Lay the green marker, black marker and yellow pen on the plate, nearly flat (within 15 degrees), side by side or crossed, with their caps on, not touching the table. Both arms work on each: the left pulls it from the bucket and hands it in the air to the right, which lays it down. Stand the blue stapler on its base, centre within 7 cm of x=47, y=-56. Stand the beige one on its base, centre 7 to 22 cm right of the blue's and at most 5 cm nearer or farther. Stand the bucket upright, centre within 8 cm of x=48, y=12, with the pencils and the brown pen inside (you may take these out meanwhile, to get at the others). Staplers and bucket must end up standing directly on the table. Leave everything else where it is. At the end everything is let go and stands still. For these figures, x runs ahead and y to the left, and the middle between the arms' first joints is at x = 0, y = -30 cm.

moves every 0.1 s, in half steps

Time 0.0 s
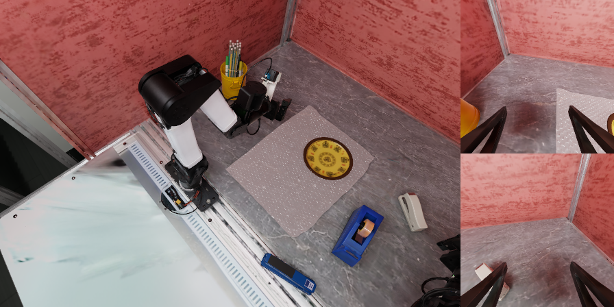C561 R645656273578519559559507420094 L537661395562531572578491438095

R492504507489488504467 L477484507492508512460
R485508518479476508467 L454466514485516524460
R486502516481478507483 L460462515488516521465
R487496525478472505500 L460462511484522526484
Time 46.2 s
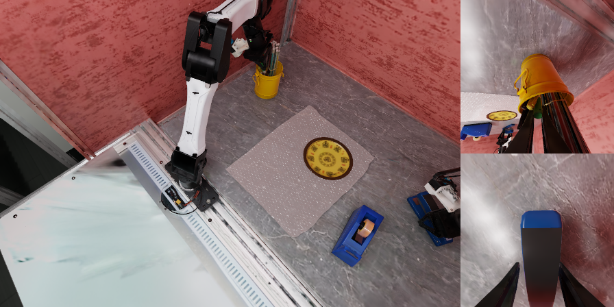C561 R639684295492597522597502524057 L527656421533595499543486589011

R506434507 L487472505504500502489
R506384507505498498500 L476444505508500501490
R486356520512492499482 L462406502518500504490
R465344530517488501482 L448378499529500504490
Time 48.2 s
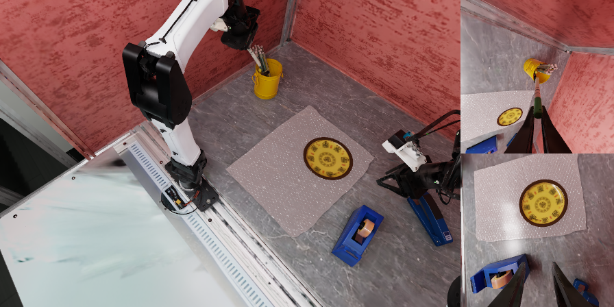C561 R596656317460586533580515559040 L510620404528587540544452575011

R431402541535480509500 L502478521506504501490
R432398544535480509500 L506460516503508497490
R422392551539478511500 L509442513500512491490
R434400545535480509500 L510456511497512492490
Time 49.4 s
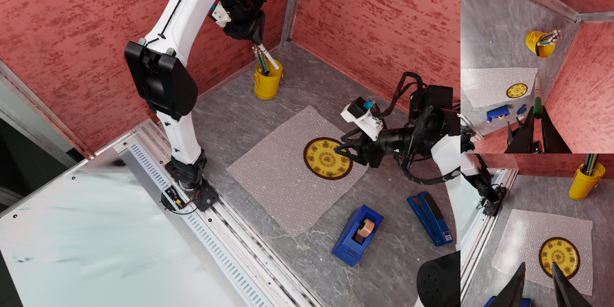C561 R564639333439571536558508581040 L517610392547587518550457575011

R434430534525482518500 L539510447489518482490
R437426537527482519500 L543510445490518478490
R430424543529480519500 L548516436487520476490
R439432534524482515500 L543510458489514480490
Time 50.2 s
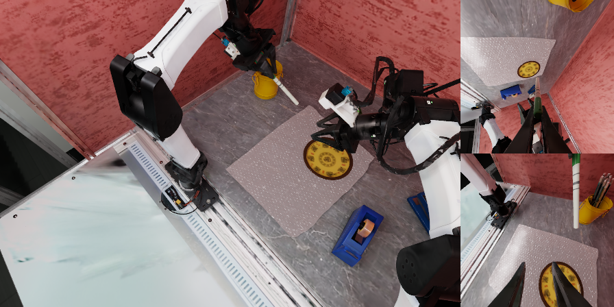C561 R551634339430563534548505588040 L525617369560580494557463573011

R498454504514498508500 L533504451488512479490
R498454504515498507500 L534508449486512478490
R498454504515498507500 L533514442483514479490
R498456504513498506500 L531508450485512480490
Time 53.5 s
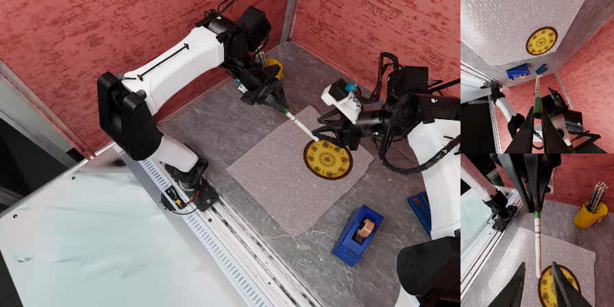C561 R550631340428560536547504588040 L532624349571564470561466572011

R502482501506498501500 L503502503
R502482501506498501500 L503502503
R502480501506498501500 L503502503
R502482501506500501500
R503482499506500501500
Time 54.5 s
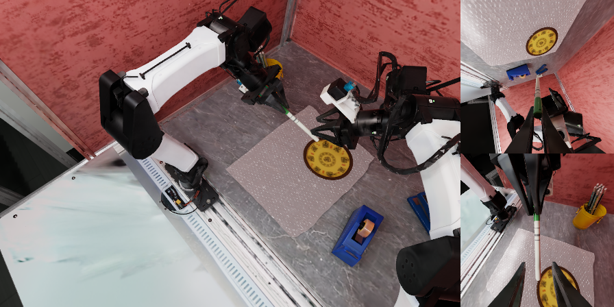C561 R549631341428559536547504588040 L532625349571564470561466572011

R461514518
R467514520
R472514523505504498500
R477514522505504498500
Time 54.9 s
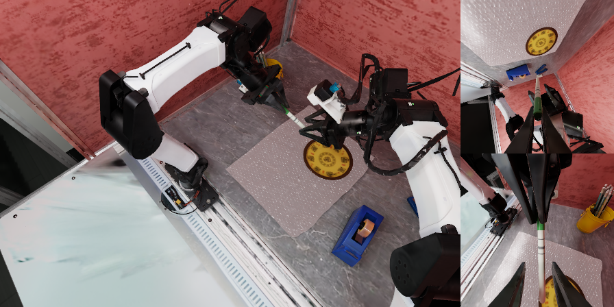C561 R543634343427558536547505588040 L532625349571564470561466572011

R480514520503504497500
R485508518505504498500
R488510517
R490512513
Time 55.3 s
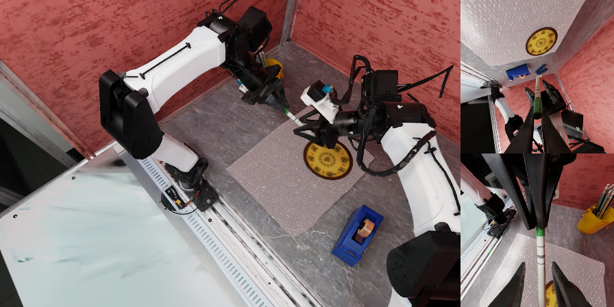C561 R541636344427558537548504588040 L532625349571564470561466572011

R487510514
R487510514
R488510512
R493512510
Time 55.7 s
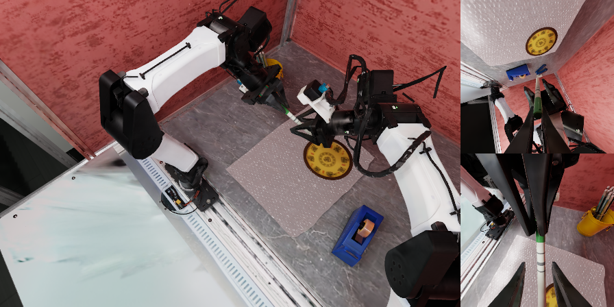C561 R539636345427557538548503588040 L532625349571564470561466572011

R496512509
R499512508
R499512506
R498510505
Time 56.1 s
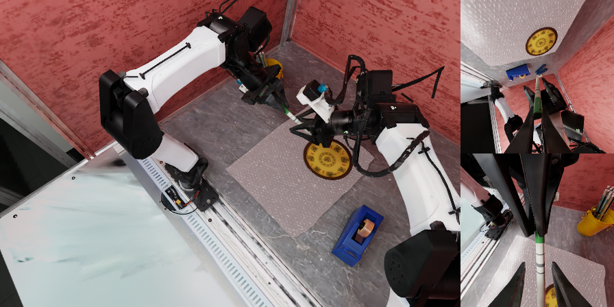C561 R539637346427557538548503588040 L532625349571564470561466572011

R498510505
R498510505
R498510505
R498510505
R498508504
R498508504
R498506504
R498506504
R498506504
R498506504
R498506504
R498506504
R498506504
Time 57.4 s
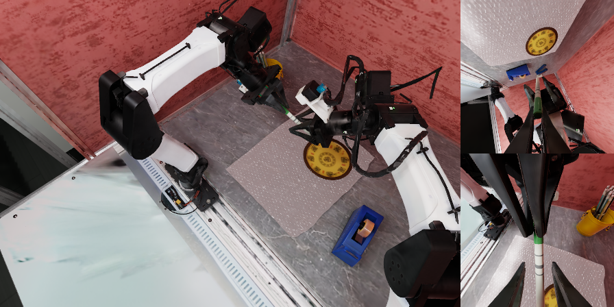C561 R539637346428558538548503588040 L532625349571564470561466572011

R499506502
R501504503
hold
hold
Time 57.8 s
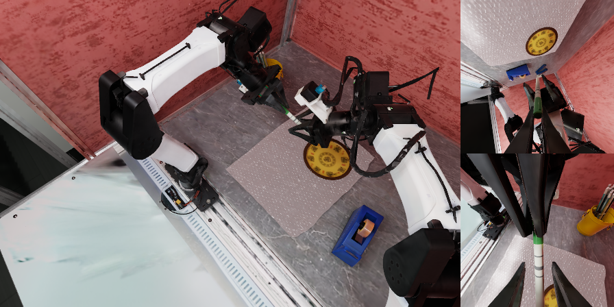C561 R538638346428558538548503587040 L532625349571564470561466572011

hold
R502496501
R502496501
R500496500500500500460
R500496500500500500460
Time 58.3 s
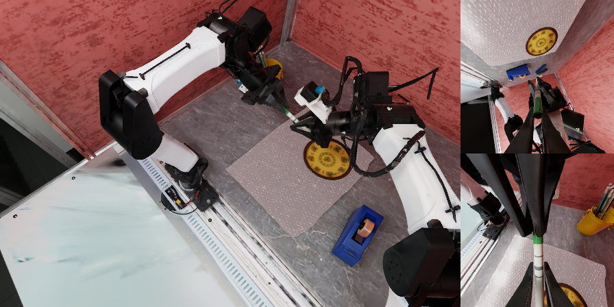C561 R539638346428558538548503587013 L532625349571564470561466572011

R500496500500500500483
R500496500500500500492
R500496500500500500492
R500496500500500500492
R500496500
R500496500
R500496500
R500496500
R500496500 L500500500500500500520
R500496500 L500500500500500500520
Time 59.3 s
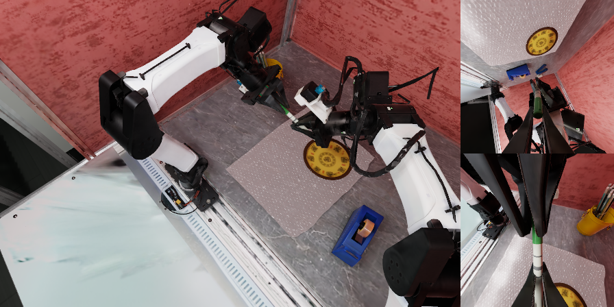C561 R539638346428558538548503587009 L532625349571564470561466572022

L500500500500500500516
R500496500
R500496500
R500494500
R509504500499502497492 L478484510503500499500
R516512498498504495492 L457470522505500498500
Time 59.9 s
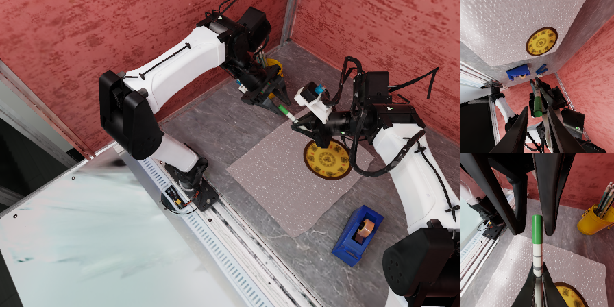C561 R539639346429559538549503587009 L531624350571564470560466572030

R535536496492510488492 L449466530513504501500
R552558493487514481492 L455472528515510505500
R562576489482518477492 L460488521516514509500
R555562490484514482492 L469500515510512511500
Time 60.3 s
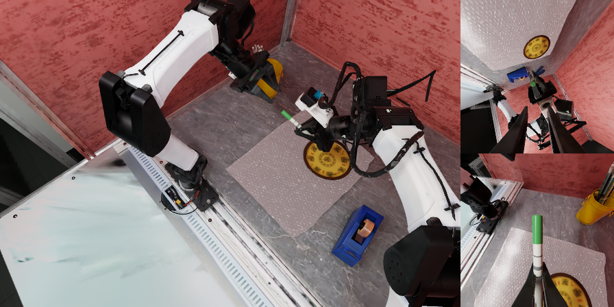C561 R543645346436566538554504584009 L525619356571565475561460568030

R560564490485514480492 L472510518515512516500
R562570489486516478492 L474516523520514520500
R570582486482518477492 L473522536525514522500
R557568486485514480492 L477518531520510520500
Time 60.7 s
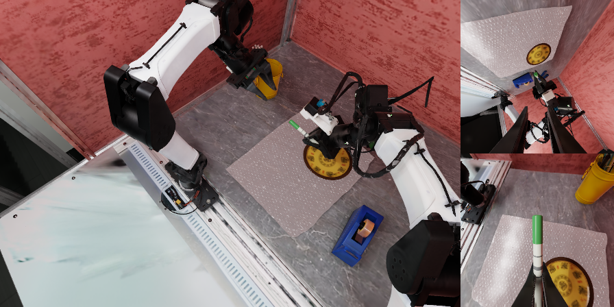C561 R551654344445575537561505579009 L522621359566572477567458561030

R561562492488514479492 L476520533521510521500
R562566489486514478492 L475522537525512522500
R570580486482518477492 L471524544529512524500
R557570486484514482492 L475518537521510521500
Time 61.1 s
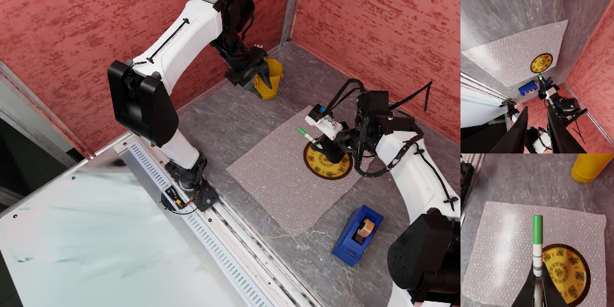C561 R559663344456582535566504575009 L520624363559579482573457553030

R559570485483516479492 L480518539523510521500
R563570487483516479492 L486520542525512522500
R570576486482520477492 L488524547529512524500
R559564485484516482492 L491518540524510520500
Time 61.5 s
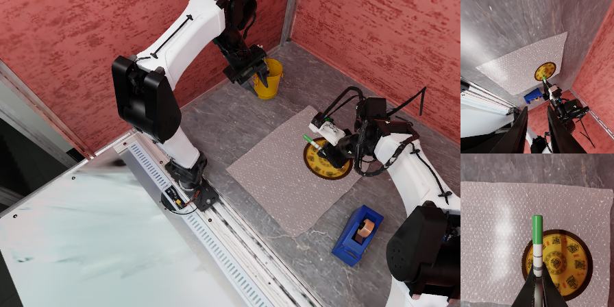C561 R566672343466589531572503569009 L518627367551585487579459546030

R546550486489512486492 L500522548531514523500
R531532490492508490492 L508526561538516528500
R521520492496506494492 L515532573545518531500
R517516492497504497492 L516534582549518533500
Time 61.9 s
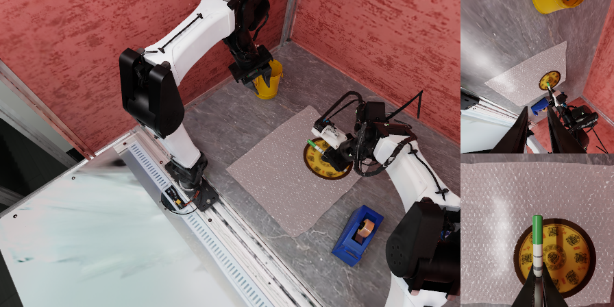C561 R570676342472591529575502567009 L520631373541591496587463533030

R514514493 L515532588552518535500
R512512492 L514530590554518535500
R512512492 L517528593554518535500
R512512492 L517528593556518536500
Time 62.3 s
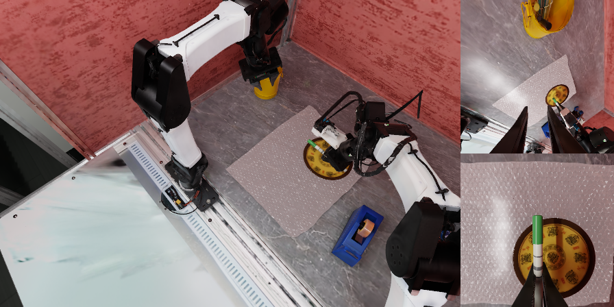C561 R570676342472591530575501567009 L524637381528595512594471516030

R512512492 L517528593556518536500
R512512492 L515528592556518536500
R512512492 L510532594555518538500
R510510493 L505534590552516536500
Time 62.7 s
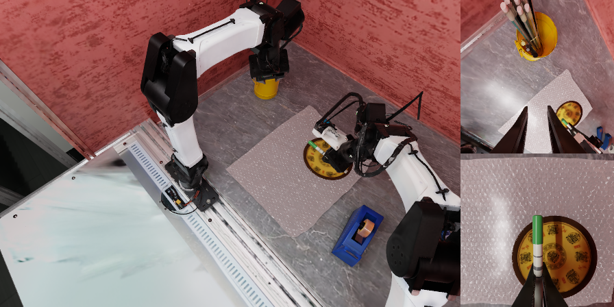C561 R571677341472592529575502566009 L528642391517593532598482500030

R506506496 L499524574541512530500
L498518567539510526500
L499514561535510525500
L501516557532510526500
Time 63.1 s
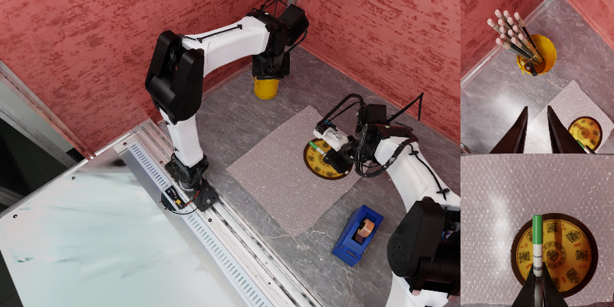C561 R571677341473592529575502566009 L528645399511589545599492492030

L501516551529508524500
L499512541522506519500
L499510537521504516500
L497510536519504515500
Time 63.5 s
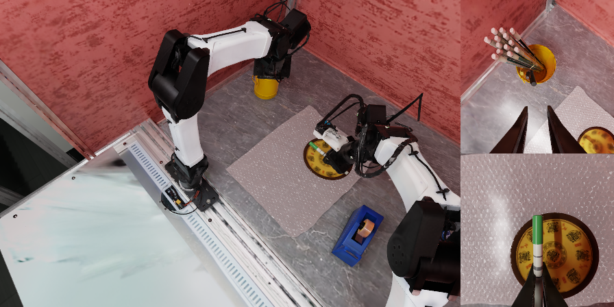C561 R571678341473592529575502566009 L529646402508585552599498488030

L497512536520502518500
L498514534520504518500
L498514534519504517500
L496510529515502516500
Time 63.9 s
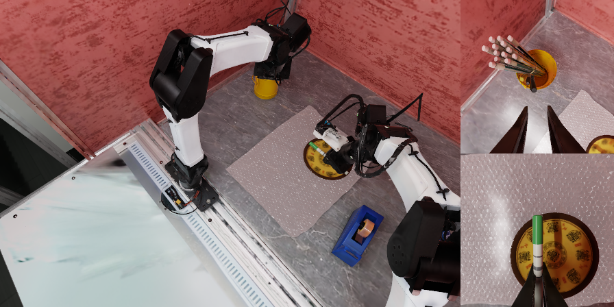C561 R571678341473592529575502566009 L529648405506582556599503485030

L497504525512500512500
L495504520510498511500
L494504517508498510500
L495504515507498510500
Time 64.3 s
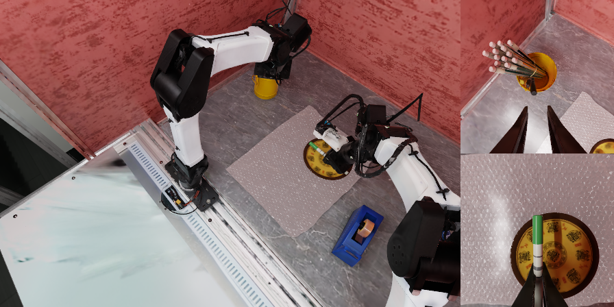C561 R571678341473592529575502566009 L529648406506581558599504485030

L495506515507498510500
L495506515507498510500
L495506515507498510500
L495506515507498510500
L495506515507498510500
L497504512506498507500
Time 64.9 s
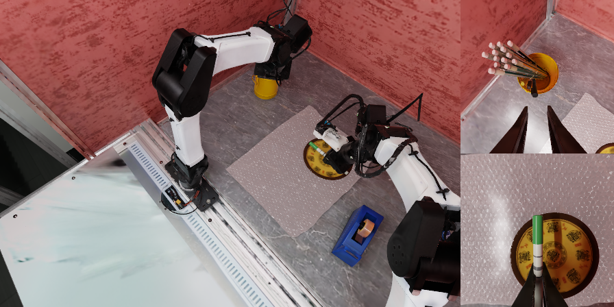C561 R571678341473592529575502566009 L529649407503581559599507485030

L499498508505498504500
L500496504
L500496504
L501496503
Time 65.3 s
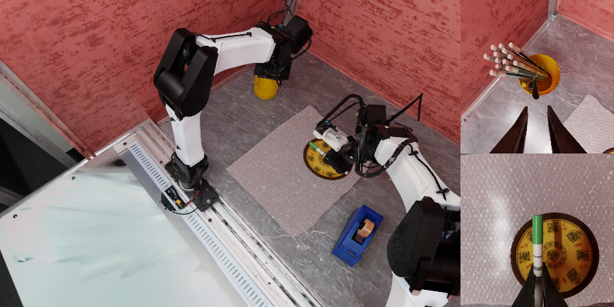C561 R571678341473592529575502566009 L529649407502580560599509486030

L501496503
L501496503
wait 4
L501496503
L502496501
L502496501
L502496501
R501506503 L499508508508504497500
R500514504 L496520514513510495500
R499520506 L493526516513510495500
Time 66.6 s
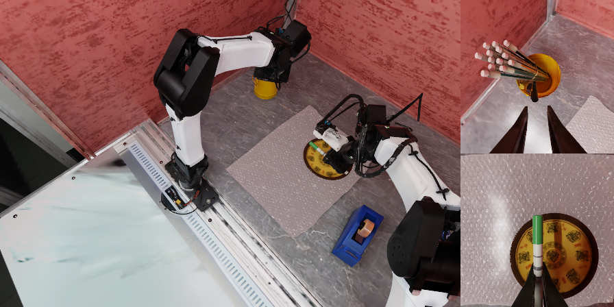C561 R571678341473592529575502566009 L529653408502579561598510483030

R499528506 L496514518511508494500
R500526504 L504488521511504490500
R501532503 L506486520509502489500
R499534502 L500496515505502494500
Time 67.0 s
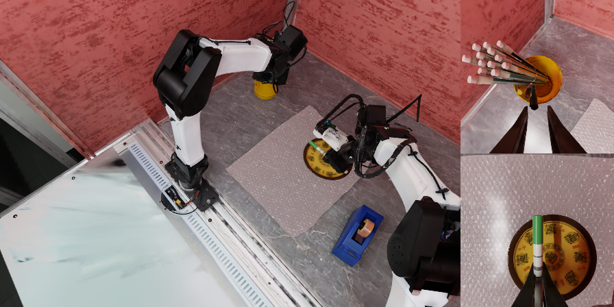C561 R572678342473591531575500566009 L529654410505577564598510481030

R500538500 L496504514
R500542500 L495512511
R501544498 L496518509
R501548498494500499492 L496524509
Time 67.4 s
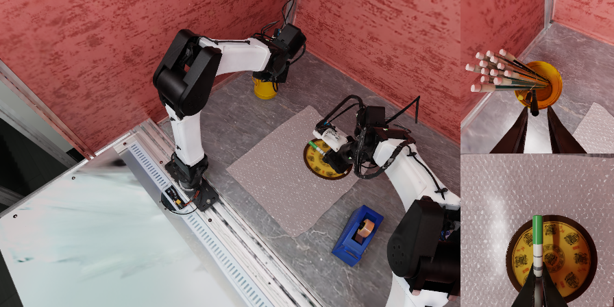C561 R572679342473591532575500566009 L529654413506575566598509481030

R499546497494500499492 L495522506
R499542497494500499492 L497518503
R502538496493500501492 L498514499
R502536496493500501492 L496512498
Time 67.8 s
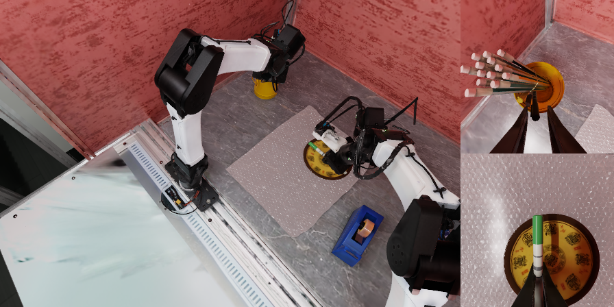C561 R572680342473591531576499566009 L529655414506575566598509481030

R500536496493500501492 L496514498
R499534497493500501492 L496514498
R499532497493500501492 L496514498
R499532497493500501492 L495514498
R499532497493500501492 L495514498
R499532497493500501492 L495514496
R499532497493500501492 L495514496
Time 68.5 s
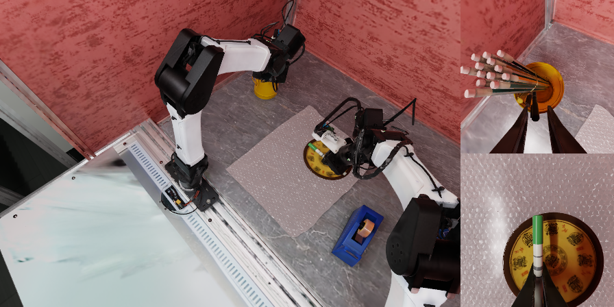C561 R572682342473592530576501566009 L529655414506575566598509481030

R501526498 L495514496
R501510503 L495514496
R500496504 L495514496
R499496502 L497510497
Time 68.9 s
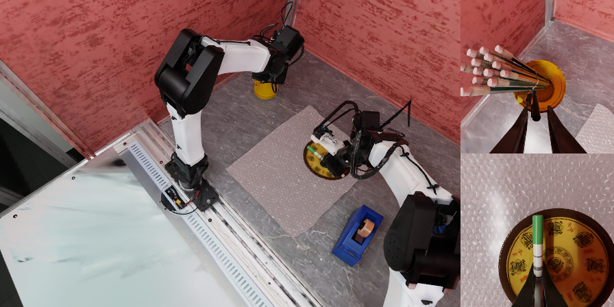C561 R572685341473592528576502566009 L529656413506575565598509481030

R501496503 L500504500
hold
hold
hold
hold
